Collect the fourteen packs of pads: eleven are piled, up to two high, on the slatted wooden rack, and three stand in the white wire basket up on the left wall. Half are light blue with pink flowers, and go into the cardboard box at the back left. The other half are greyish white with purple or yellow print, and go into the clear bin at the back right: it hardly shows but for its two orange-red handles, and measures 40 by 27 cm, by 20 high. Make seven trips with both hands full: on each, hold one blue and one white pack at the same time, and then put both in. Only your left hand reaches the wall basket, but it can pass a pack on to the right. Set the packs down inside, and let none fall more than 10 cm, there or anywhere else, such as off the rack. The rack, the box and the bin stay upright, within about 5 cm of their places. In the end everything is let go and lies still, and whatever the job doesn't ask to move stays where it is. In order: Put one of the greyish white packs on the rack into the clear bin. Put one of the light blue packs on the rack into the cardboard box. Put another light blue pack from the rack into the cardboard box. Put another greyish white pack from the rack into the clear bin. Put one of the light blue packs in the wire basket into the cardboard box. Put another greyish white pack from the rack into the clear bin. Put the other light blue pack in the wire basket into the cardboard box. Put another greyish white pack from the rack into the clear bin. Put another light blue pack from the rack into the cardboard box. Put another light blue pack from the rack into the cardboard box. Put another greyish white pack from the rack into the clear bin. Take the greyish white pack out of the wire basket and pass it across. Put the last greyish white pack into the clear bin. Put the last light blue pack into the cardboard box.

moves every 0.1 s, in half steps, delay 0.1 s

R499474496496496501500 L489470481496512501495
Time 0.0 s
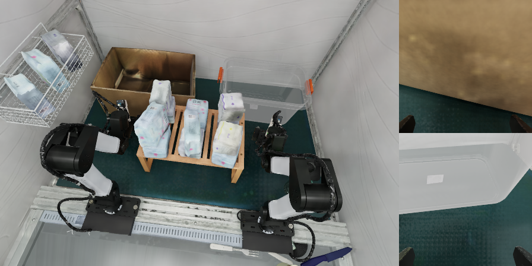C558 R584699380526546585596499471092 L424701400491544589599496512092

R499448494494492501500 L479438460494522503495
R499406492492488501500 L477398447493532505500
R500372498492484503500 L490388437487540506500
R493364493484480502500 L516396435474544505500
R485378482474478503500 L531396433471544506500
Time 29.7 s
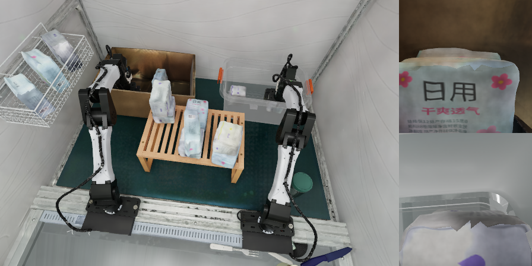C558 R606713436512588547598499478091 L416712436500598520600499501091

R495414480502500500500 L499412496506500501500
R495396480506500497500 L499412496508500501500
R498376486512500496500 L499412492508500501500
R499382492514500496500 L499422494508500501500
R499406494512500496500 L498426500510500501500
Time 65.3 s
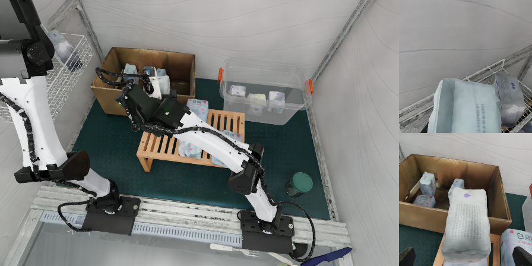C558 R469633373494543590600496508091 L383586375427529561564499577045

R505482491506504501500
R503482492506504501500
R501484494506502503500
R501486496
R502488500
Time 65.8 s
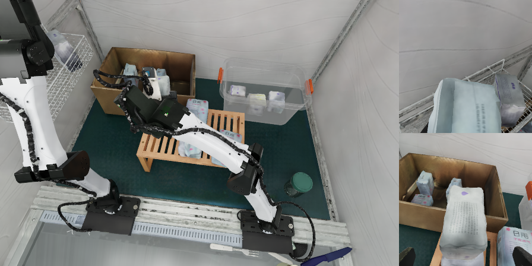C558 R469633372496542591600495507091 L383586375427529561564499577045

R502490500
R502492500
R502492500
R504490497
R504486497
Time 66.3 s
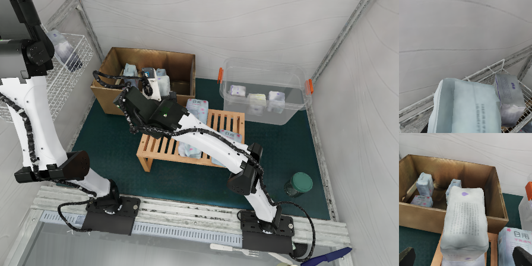C558 R469633372496541591600495506091 L383586375427529561564499577045

R504488497
R504492497
hold
hold
R498504500
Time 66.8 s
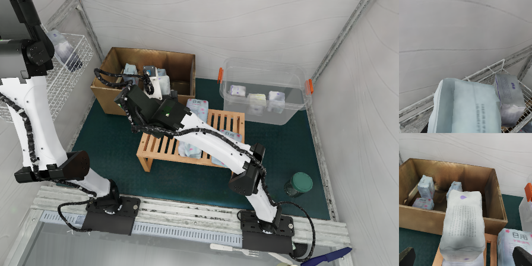C558 R469631372495540592600497506091 L383586375427529561564499577045

R498506500
R498506500
R498504500
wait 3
R496520519496496499500
R495538535492492499500
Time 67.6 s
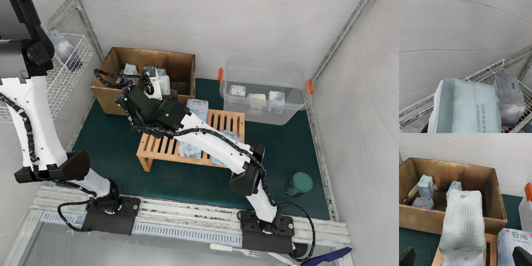C558 R469632372495540591600497506091 L383586375427529561564499577045

R493558553488490498500
R495564565486492500500
R492554562488494504500
R482562559486494504500
R474582560484494498500
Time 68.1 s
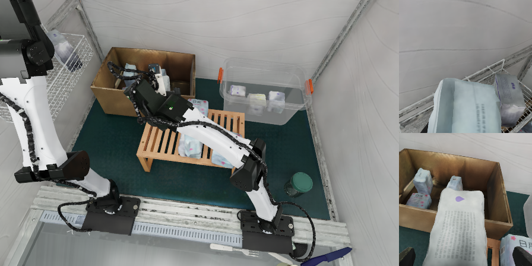C558 R471638381493545589600497509091 L383586375427529561564499577045

R471588556483494496500
R476576550487496496500
R484546530492496499500
R486520518496496503500
R488508514499498504492
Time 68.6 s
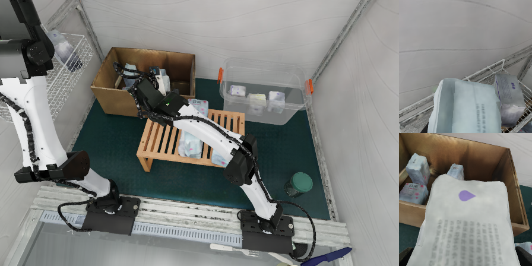C558 R469650388493552585599495511091 L383586375427529561564499577045

R490508513499498504492
R492508513499500504484
R492512513498500502484
R494514513498500502484
R495516509498500500484
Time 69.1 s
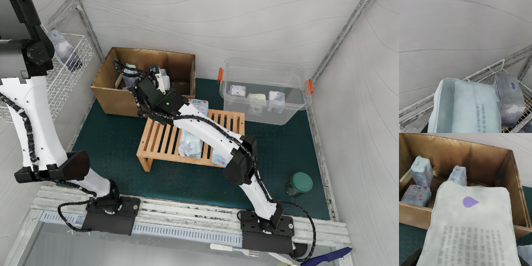C558 R468649389491552585599497512068 L383586375427529561564499577045

R497514504498500500484
R498510500500500498484
R500508500500500498484
R500508500500500498484
R500508500498500498492
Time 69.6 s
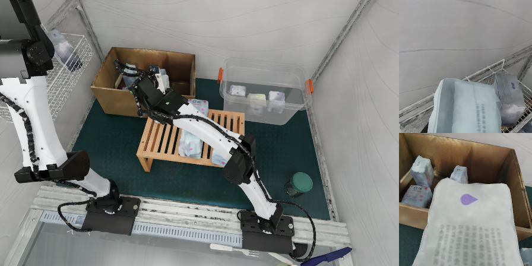C558 R467650389491552585599498512055 L383586375427529561564499577045

R500508500498500498492
R504480499504500497492
R504452497510500499490
R531436508516498502490
R560422514523496503490
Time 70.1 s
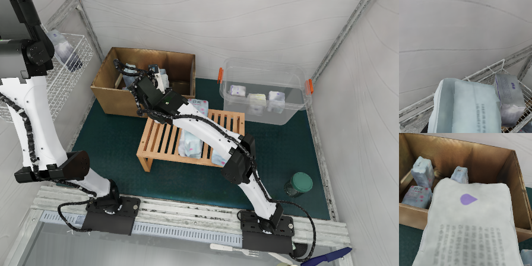C558 R467649390490551585599497513055 L383586375427529561564499577045

R560426512521498505490
R547424508517500506490
R514430502515498510490
R503444492511496509490
R502448488509498509490
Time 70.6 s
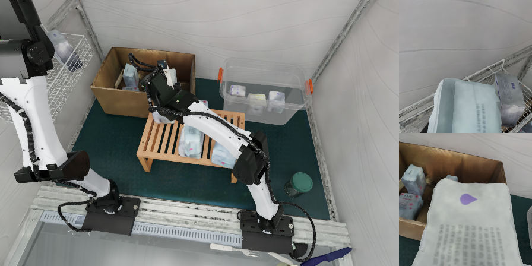C558 R475647394492547588599494512055 L383586375427529561564499577045

R504446487509498509490
R504448487507498509490
R504454487507498509490
R501470492505500505490
R497490496
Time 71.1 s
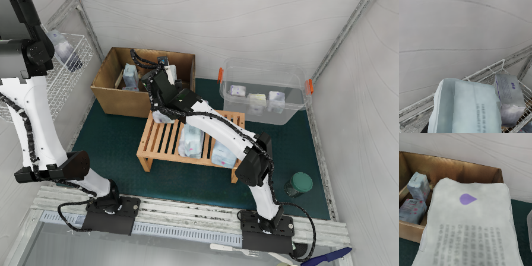C558 R475640392489543590599497513054 L383586375427529561564499577045

R496510501
R499514504
R499512504
R499512504
R499512504
R499512504
R501512504
R501512504
R500508502
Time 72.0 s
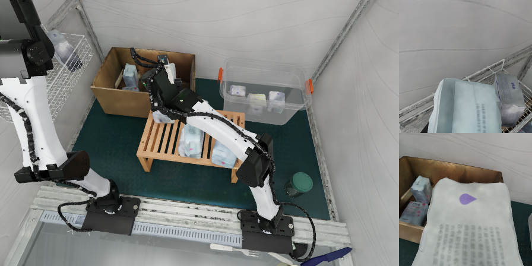C558 R475639392488542590599498514054 L383586375427529561564499577045

R502506502
hold
hold
hold
R528498510502498502490 L527480504509510507490
R555496521 L554458511518518514490
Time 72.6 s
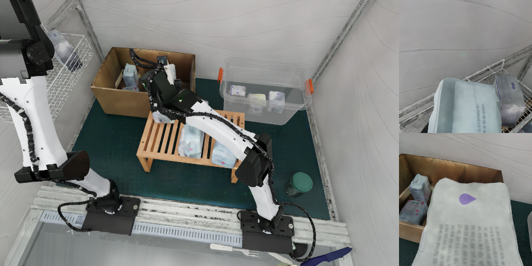C558 R475640392489543590599497513054 L383586375427529561564499577045

R585494531 L587440521527530521490
R605468543505496509490 L600424523537534523490
R609448546506496513490 L604436539537538521490
R601446545504496512490 L604452557535540518490
R592460542499496508490 L588500585517538510490
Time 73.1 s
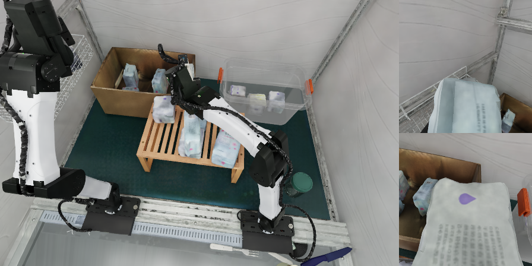C558 R494644401495546588599494509054 L402580381442514581581497558045

R588480541495498505490 L577542605502538502490
R590492538494498503490 L570572616490540497490
R596492536494500503490 L573590623485544496490
R598492535494500503490 L571600624483546494490
R597496533494500503490 L566602620483544492490
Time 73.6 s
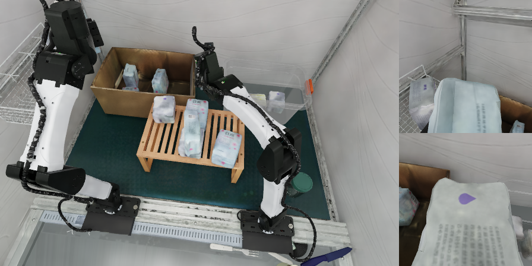C558 R515643412500549587600496502054 L416592401462518591592501539045

R595498534494500503490 L560600617485542490490
R594500536494500503490 L556602616485542490490
R590506538496500503490 L549608612485540492490
R586512543496498503490 L545608611483538494490
R579528550496496501490 L545608611483538494490
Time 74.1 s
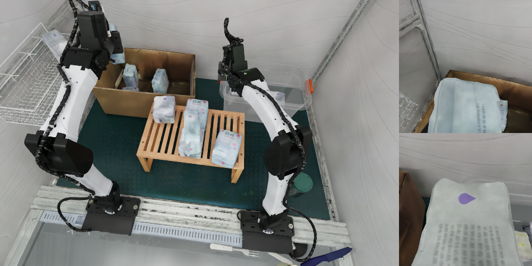C558 R538646420507554584600496494054 L425617423484536592599501517045

R570544557494496501490 L545606611485538494490
R553562562494492503490 L543598607487536496490
R537568568495490505490 L540586604491534495490
R521570568497486508490 L535582594492526497490
R511570567497486508490 L528590587488520498490
